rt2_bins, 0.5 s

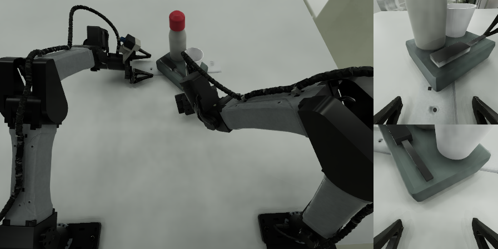R 415 -58 24, 73 11 -67, 22 -97 8, 93. L 555 105 27, 12 -95 -29, -99 -11 -3, 93. Camera 54 -5 554, 43 -4 -90, -4 -100 2

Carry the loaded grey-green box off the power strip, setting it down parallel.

0 128 129 128 128 129 128 0 129 128 128 129 128 128 0
